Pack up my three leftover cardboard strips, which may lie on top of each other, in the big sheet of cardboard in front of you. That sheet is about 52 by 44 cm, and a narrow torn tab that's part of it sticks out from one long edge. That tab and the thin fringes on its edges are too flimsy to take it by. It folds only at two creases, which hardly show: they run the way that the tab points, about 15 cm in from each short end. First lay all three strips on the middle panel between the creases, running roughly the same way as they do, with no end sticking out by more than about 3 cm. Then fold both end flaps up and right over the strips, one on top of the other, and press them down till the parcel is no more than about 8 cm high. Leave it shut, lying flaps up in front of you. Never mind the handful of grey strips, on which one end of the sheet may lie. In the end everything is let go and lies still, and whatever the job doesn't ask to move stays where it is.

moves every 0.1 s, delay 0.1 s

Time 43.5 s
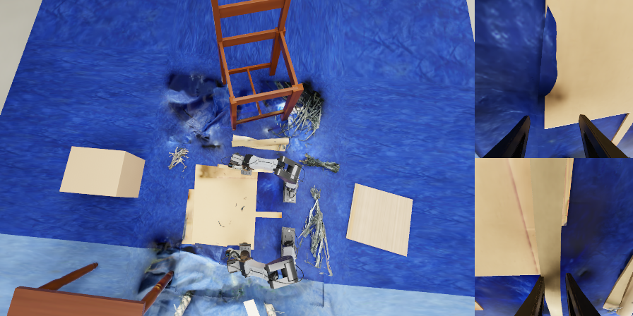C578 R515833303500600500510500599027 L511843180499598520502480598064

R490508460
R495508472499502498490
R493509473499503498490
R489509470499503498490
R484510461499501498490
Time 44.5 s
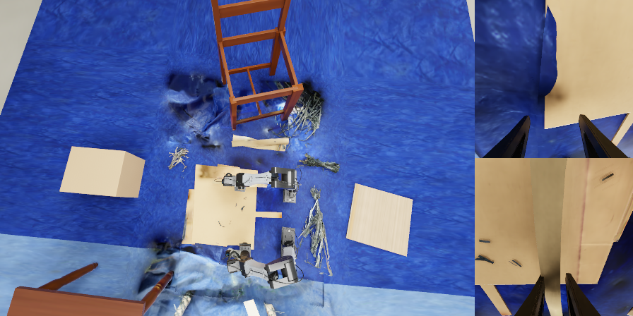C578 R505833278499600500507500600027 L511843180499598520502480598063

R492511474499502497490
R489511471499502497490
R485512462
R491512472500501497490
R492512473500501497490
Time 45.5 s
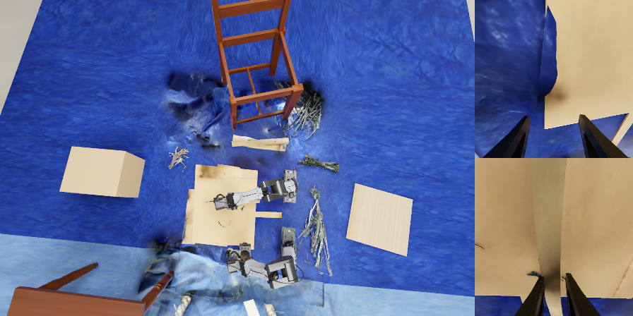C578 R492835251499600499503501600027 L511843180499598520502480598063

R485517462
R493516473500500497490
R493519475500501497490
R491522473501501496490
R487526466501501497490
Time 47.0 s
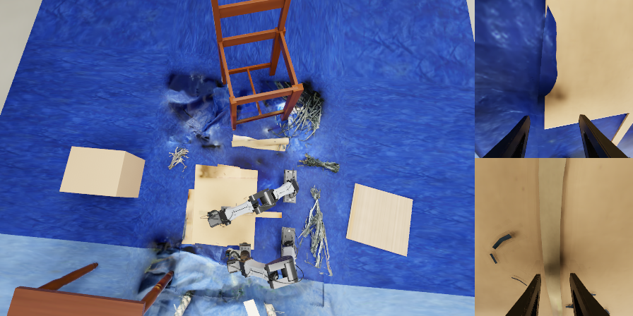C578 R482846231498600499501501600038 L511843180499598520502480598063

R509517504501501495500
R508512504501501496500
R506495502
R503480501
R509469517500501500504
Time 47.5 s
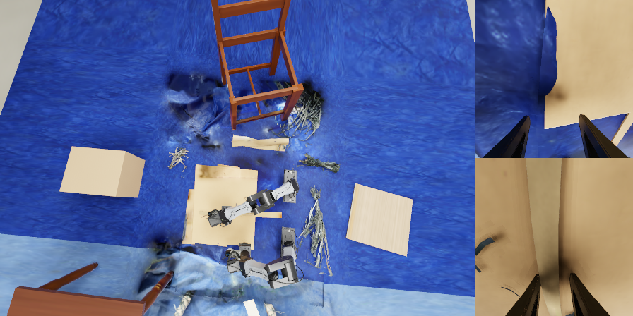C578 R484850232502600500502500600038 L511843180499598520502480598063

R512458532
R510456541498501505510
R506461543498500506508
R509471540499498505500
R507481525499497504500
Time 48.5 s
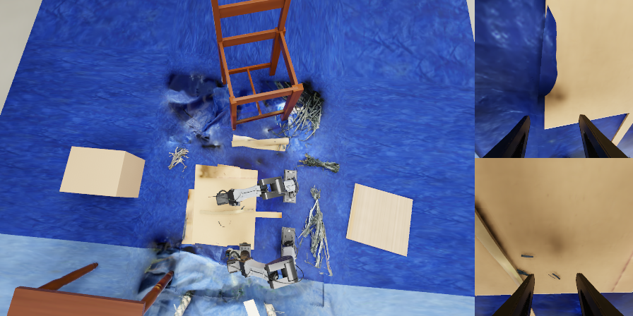C578 R499839259506600500508500600053 L511843180499598520502480598063

R507484530500496505506
R512484538500497504500
R505484528500497505500
R505485528500496505505
R508486531500496504505
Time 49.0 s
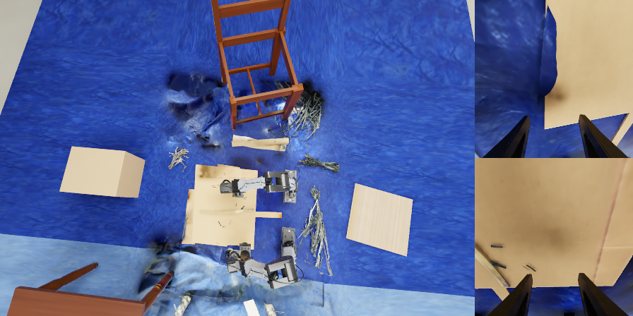C578 R504837271506600499509500600059 L511843180499598520502480598063

R512485539500497504500
R507486529500496504500
R506486528501495505505
R509488531501495504505
R513487539501496504500
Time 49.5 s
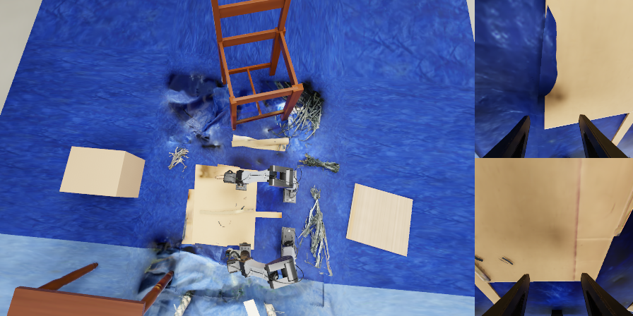C578 R509836283506600498510501600066 L511843180499598520502480598063

R507488530501496504500
R507488529501495504506
R510489532501495504506
R514489540501496504500
R508489529502496504500
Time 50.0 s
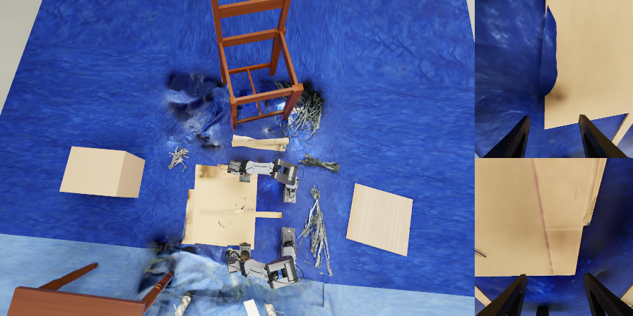C578 R515835296506600497511502599072 L511843180499598520502480598063

R508489529502495504505
R510489533502495504505
R514489541502496504500
R509490530502495504500
R508490529502494503506
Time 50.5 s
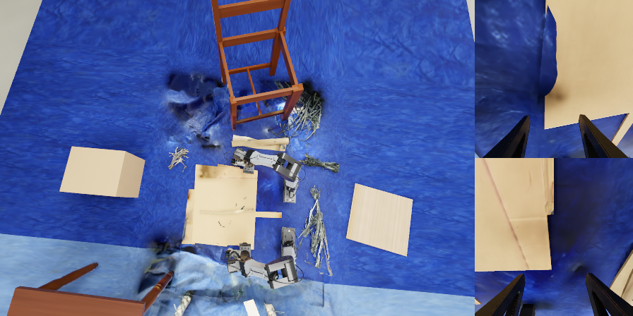C578 R521835310505600496513503599076 L511843180499598520502480598063

R510490533502495503506
R513490542503496503500
R507490533503496503500
R504490534503495503506
R505491538503495503506
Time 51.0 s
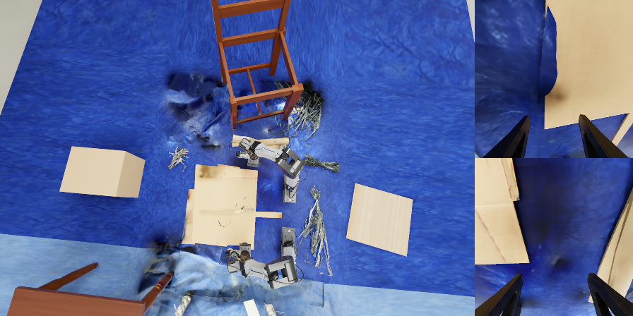C578 R527834320504600496514503599082 L511843180499598520502480598063

R510493545502496502500
R507493534502495502500
R506493534502495502505
R508493538502495502505
R510494543503496502500
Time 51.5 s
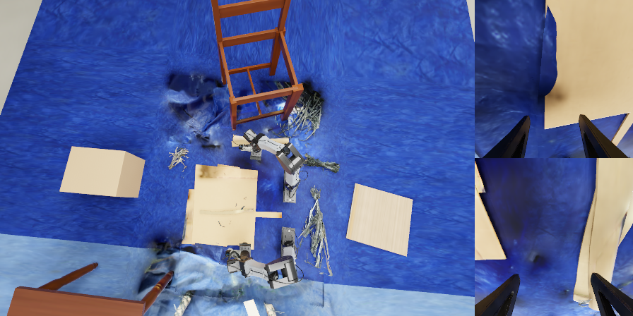C578 R532835332503600496513503599089 L511843180499598520502480598063

R507494535503496502500
R505495529502496501500
R504496527502496501500
R504496527502497501500
R504496524503497501500
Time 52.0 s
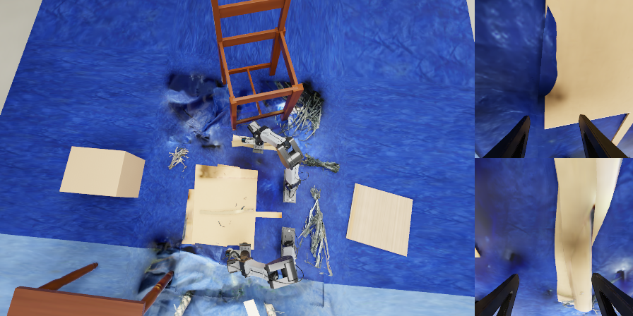C578 R536836344502600496513503599091 L511843180499598520502480598063

R502495521503497501500
R502494518502498501500
R502494518502498501500
R501494518503498501500
R501494517503498501500
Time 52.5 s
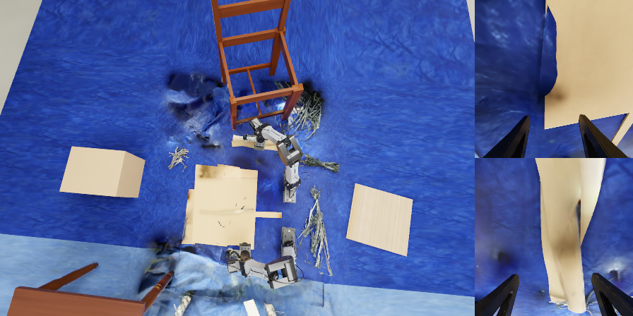C578 R538837349502600496514503599091 L511843180499598520502480598063

R501494517502498501500
R500493515502498501500
R499493513503498501500
R498492510503498501500
R498492509502498501500
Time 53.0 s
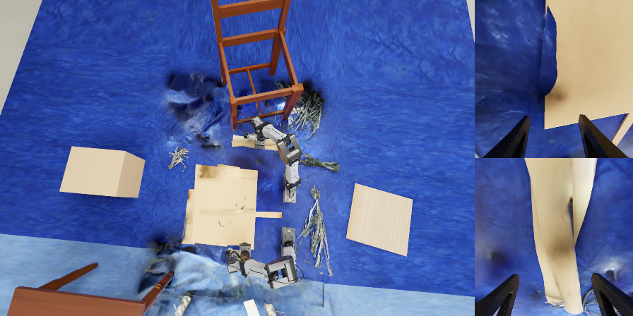C578 R539838351502600496514503599091 L511843180499598520502480598063

R499492509502498501500
R498492509502498501500
R498494508
R499496505
R500498502
hold
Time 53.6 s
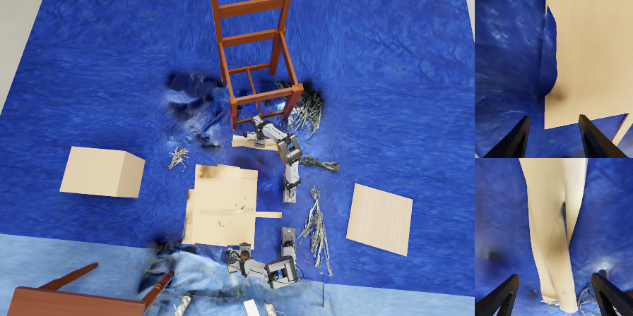C578 R539836353501600498512502599091 L511843180499598520502480598063

hold
hold
R501512499
R501523497501501500500
R503524494
R507529487496502497500
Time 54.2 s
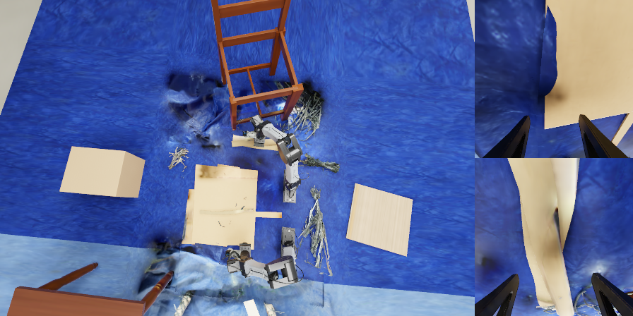C578 R537837356499600502512499599091 L511843180499598520502480598063

R507529488496501497500
R506528489497501498500
R507526487496501498500
R506521488497501498500
R506518489497501498500
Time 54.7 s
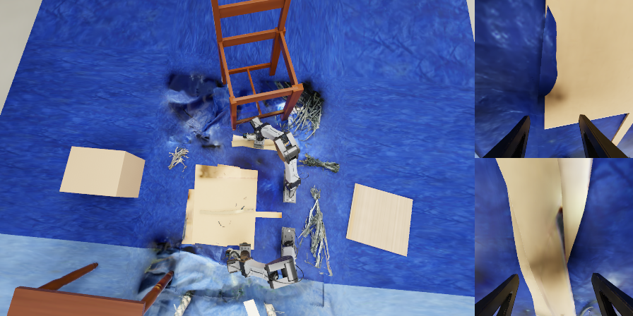C578 R538846355500600501512499599091 L511843180499598520502480598063

R505517489497502498500
R505518489497502498500
R505519489497501498500
R506518489497501498500
R506516489497502498500
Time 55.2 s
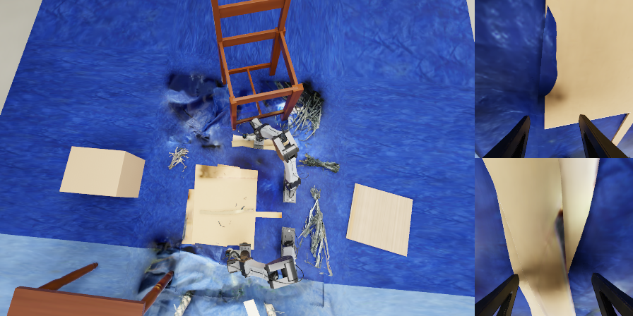C578 R538849355499600501512499599091 L511843180499598520502480598063

R506516488497501498500
R506516488497501498500
R506515488497501498500
R506515488497502498500
R506515488497502498500
R506515488497501498500
R506515488497501498500
R506515488497501498500
R506515488497501498500
R506515488497501498500
R506515488497502498500
R506515488497502498500
R506505487496501498500
R506495486496501498500
R505495487497501498500
R504497488498501498500
R502500492
R502502493
R501504494
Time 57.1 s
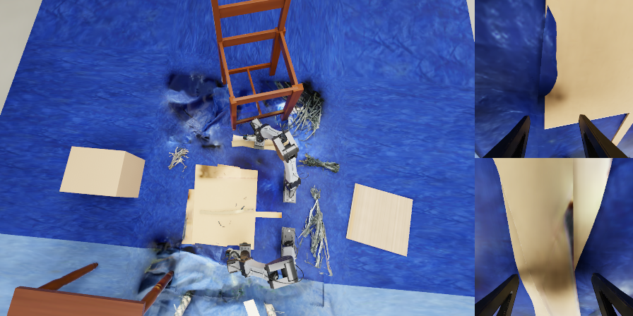C578 R539849354501600498512501599091 L511843180499598520502480598063

R501506495
R502508495
R502511493
R503510492
R503507492
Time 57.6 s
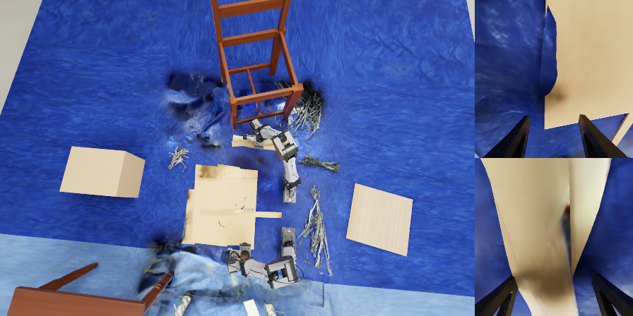C578 R538851354500600500512500599091 L511843180499598520502480598063

R503506492
R502506491
R502506491
R503506491
R503506492
R503506491
R503506492
R503506491
R503506491
R502506491
R503506491
R503506492498502499500
R502504492
R501502492
R501502492498501499474
R502502493498501499474
R502502493498501499487
R501502493498501499488
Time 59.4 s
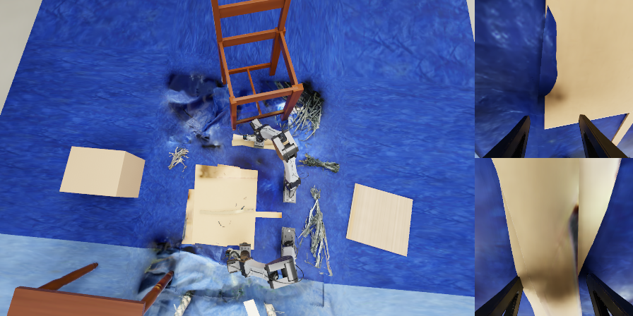C578 R538851354500600500512500599078 L511843180499598520502480598063

R501502493498501499488
R501479493
R502455493
R499457499
R491465515507501504490
R489477517508501505490
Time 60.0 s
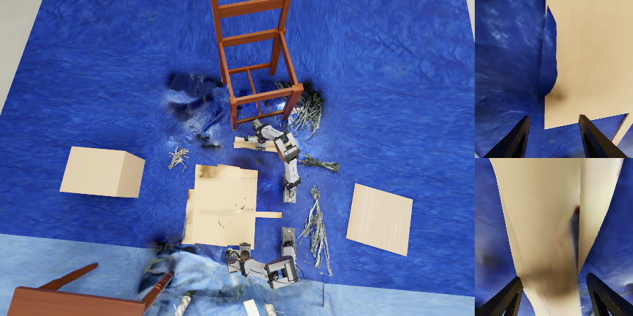C578 R542846348505599491513508599078 L511843180499598520502480598063

R492483512506500503490
R493483511505500503490
R493483511505500503490
R493485510505500503490
R495489508504500502490
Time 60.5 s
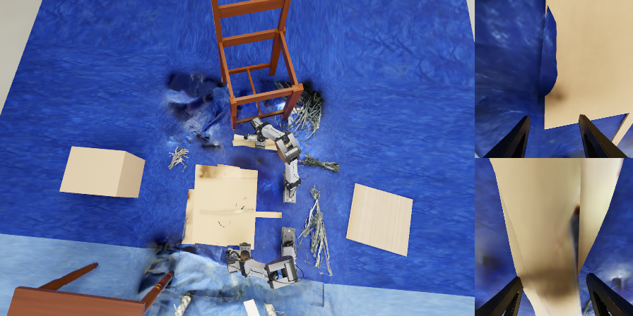C578 R540842352503600496513504599078 L511843180499598520502480598063

R498495503
hold
hold
hold
R493498488
R487496477500498500490
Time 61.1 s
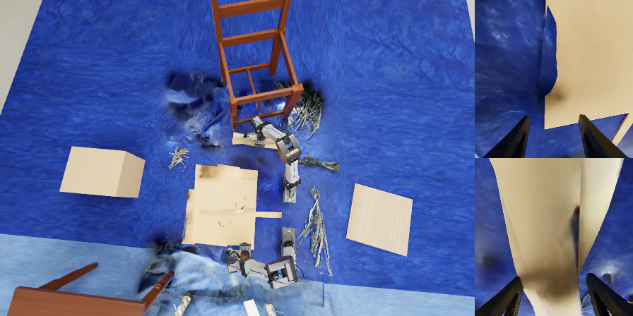C578 R539840353501600498513501599078 L511843180499598520502480598063

R481496464
R482500455498498499490
R484504453497499499490
R484505454
R484505455
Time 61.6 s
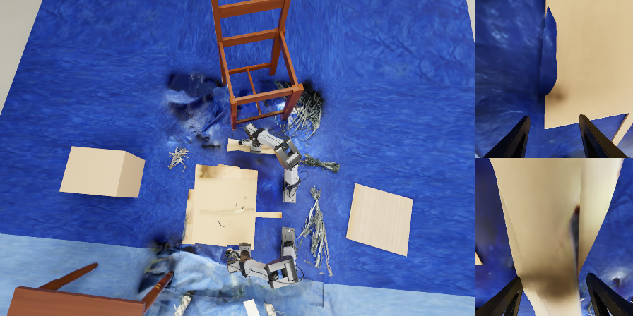C578 R531836342501600500509500600078 L511843180499598520502480598063

R484504455498501499490
R491506467498502499490
R492506467498502499490
R491507464498502498490
R487506456
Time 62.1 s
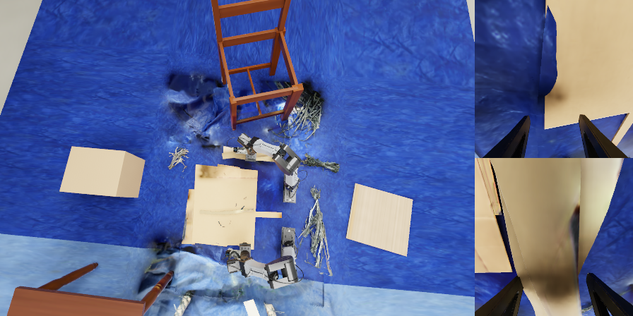C578 R522835328500600500507500600078 L511843180499598520502480598063

R492506467
R494507468498502498490
R493507465498501498490
R489507457
R494507467
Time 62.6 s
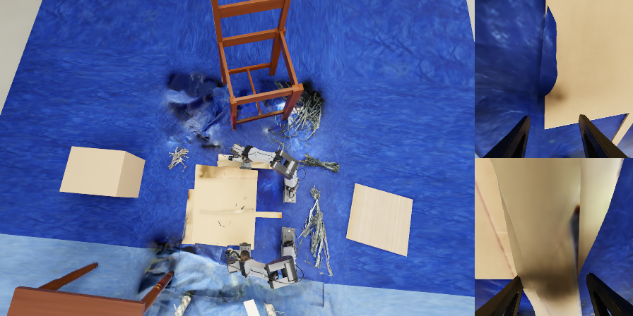C578 R515835316500600500506500600078 L511843180499598520502480598063

R495507469498502498490
R493507466498502498490
R488507459
R492507470
R491507472499502498490
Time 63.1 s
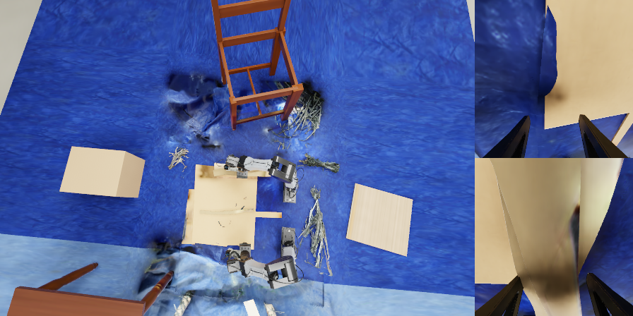C578 R508835302500600500503500600078 L511843180499598520502480598063

R487508469
R482508462
R489511472498501497490
R490512473498502496490
R488513469499501496490
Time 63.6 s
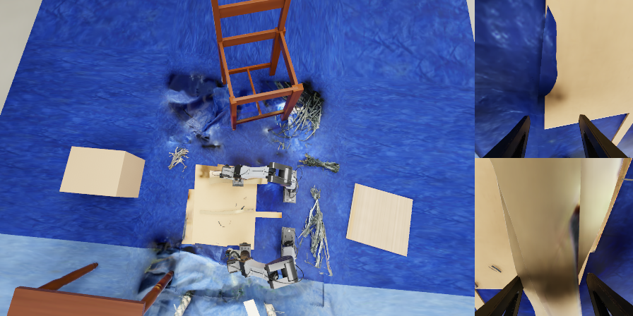C578 R501834289499600500502500600078 L511843180499598520502480598063

R483513461499500497490
R490512471499501497490
R491513473499502496490
R489514470499501496490
R483515462499500496490
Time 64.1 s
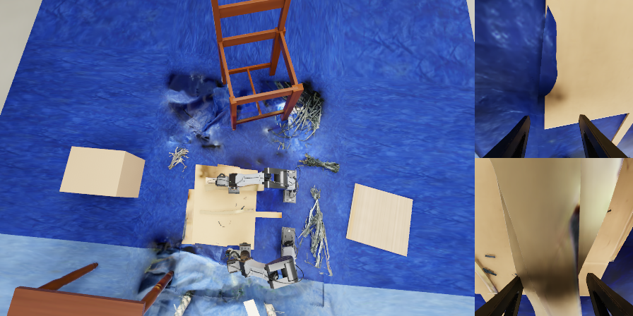C578 R495835278499600500502500600078 L511843180499598520502480598063

R491514472499500496490
R490515473499501497490
R489516471499501496490
R484518463500500496490
R491517471500499496490
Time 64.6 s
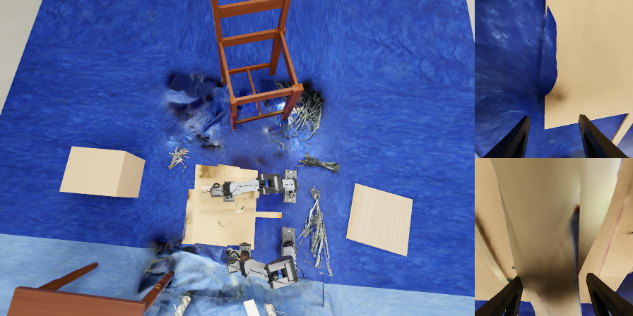C578 R487835266499600500500500600078 L511843180499598520502480598063

R491520473500500497490 L502501502500500499500
R490523474500501496490 L504502504
R489526471500501496490 L505502504501500498500
R494525474500500496490 L506503505
R500527485500501496490 L508504507
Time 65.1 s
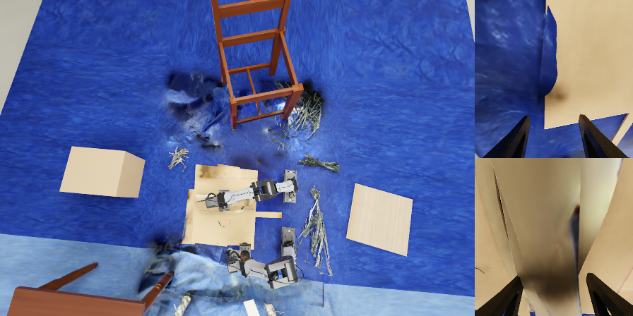C578 R479839252499600499498501600078 L511843180499598520502480598063

R503529494500501496490 L511504509501501497500
R505529499500501496490 L510504510501501497500
R505528499500500496490 L506506508
R506526500500500496490 L505509506
R507526500500500496490 L504511504
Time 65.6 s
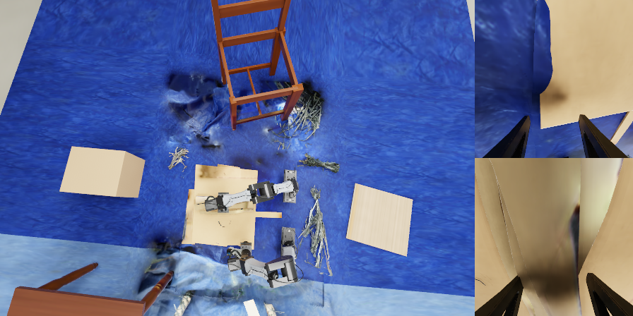C578 R478843250499600499499501600078 L513844182501598520502479598063

R508525500500500496490 L506512505
R509525500500500495490 L508514505501500497500
R511527501500500495490 L508515505501500497500
R511528501500500495490 L508514505501500497500
R512525501501500495490 L509511505501500496500
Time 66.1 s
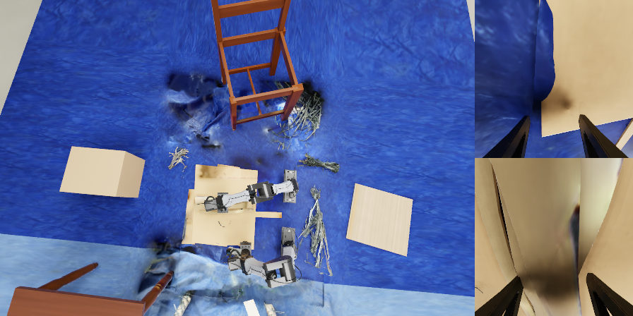C578 R477845249497600499499501600078 L512847181499598520502480598063

R514524502501500494490 L508508505501500496500
R515524502501500493490 L507507505501500497500
R515524502501500493490 L507507505501500497500
R514523501501499494490 L507507505501501497500
R512518501500499495490 L506505504
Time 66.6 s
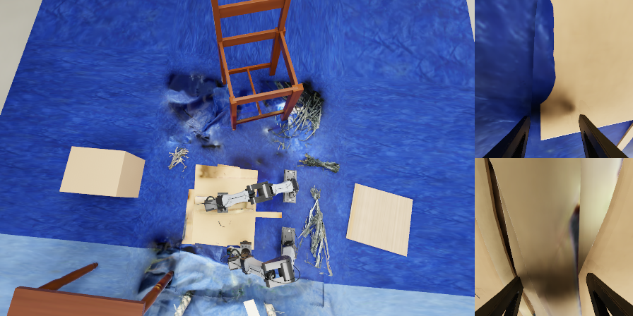C578 R477848249499600499499501600078 L513848182500598520502480598063

R509511500500500497490 L505504503
R506507500 L505504503
R504505500 L505504503
R504505500 L505504503
R504505500 L505504503
R504505500 L505504503
R504505500 L505504503
R504505500 L505504503
R504505500 L505504503
R504505500 L505504503
R504505500 L505504503
R504505500 L505504503
R502503500 L505504503
R500501499 L505504503
R499501499500500498514 L505504503
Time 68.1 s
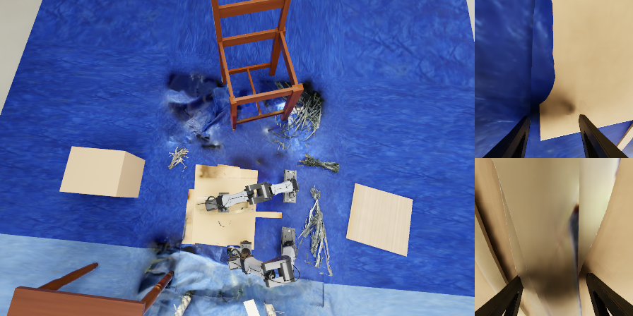C578 R479850250501600500499500600078 L513849182500598520502480598063

R499501499500500499510 L505504503
R498501498500499499506 L505504503
R499502497 L505504503
R498501498 L505504503
R499501497 L505504503
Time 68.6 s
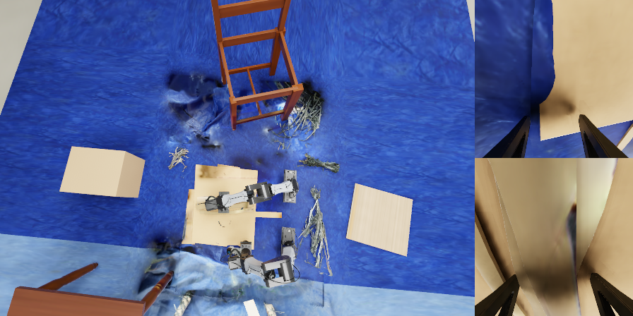C578 R479850250501600500500500600088 L513849182500598520502480598063

R498496497 L505504503
R499491498 L505504503
R499491498499504500500 L505504503
R497492497499508501500 L505504503
R496492497499508502500 L505504503
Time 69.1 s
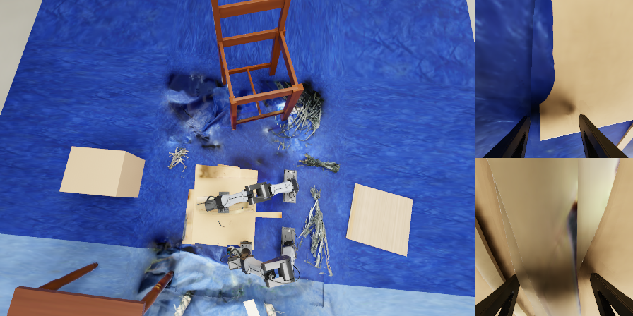C578 R479850250503600500500500600088 L513849182500598520502480598063

R495491498499505502500 L505504503
R496491498500503502460 L505504503
R495491498500502502460 L505504503
R495491499500501503460 L505504503
R494491499500501503460 L505504503
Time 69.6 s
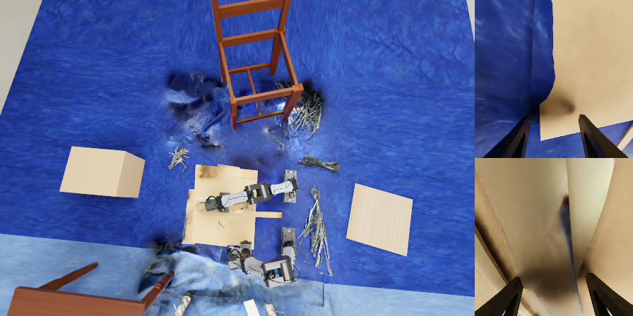C578 R480850249504600499506500600079 L513849182500598520502480598063

R495491500500501502460 L505504503
R492492500 L505504503
R488492500 L505504503
R487493500 L505504503
R491497501 L505504503
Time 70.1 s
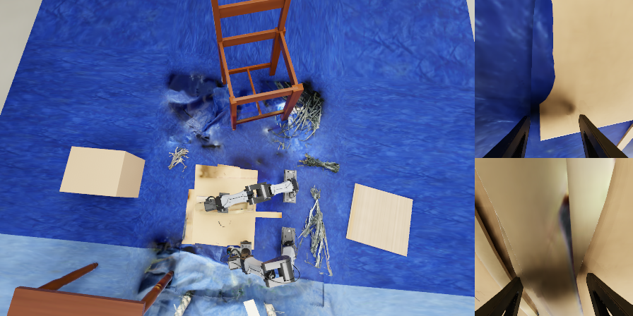C578 R478848249503600499507501600079 L513849182500598520502480598063

R495500502 L505504503
R497501503 L505504503
R497500503 L505504503
R497499503 L505504503
R497499503 L505504503
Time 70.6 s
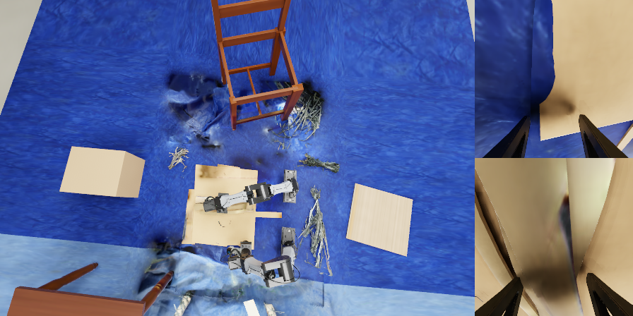C578 R478848249503600499507501600079 L513849182500598520502480598063

R497499502 L505504503
R497499503 L505504503
R498499502 L505504503
L505504503
L505504503
L505504503
L505504503
R500505500 L505504503
R499509499 L505504503
R499508499 L505504503
R498505499 L505504503
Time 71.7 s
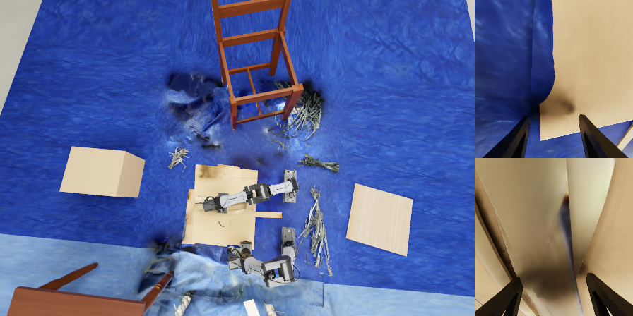C578 R478850249504600499507500600079 L513849182500598520502480598063

R496500500500500502514 L505504503
R496500500500500502514 L505504503
R497500500500500502512 L505504503
R498500499 L505504503
L505504503
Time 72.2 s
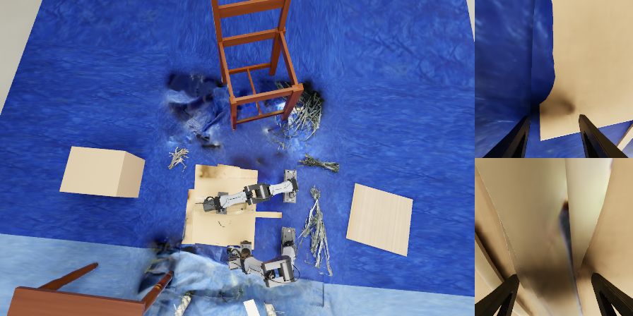C578 R477850249503600500507500600091 L513849182500598520502480598063

L505504503
R501487500 L505504503
R501474500 L505504503
R500471500500492500500 L505504503
R493468498499483504500 L505504503
R490471497498485506473 L505504503
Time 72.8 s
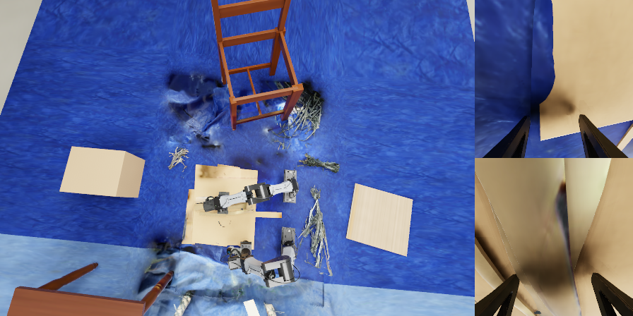C578 R479849249507600501504499600091 L513849182500598520502480598063

R490474498498489505473 L505504503
R492478498499494504487 L505504503
R493480498499496504500 L505504503
R494482498499498504500 L505504503
R494482499499499504500 L505504503
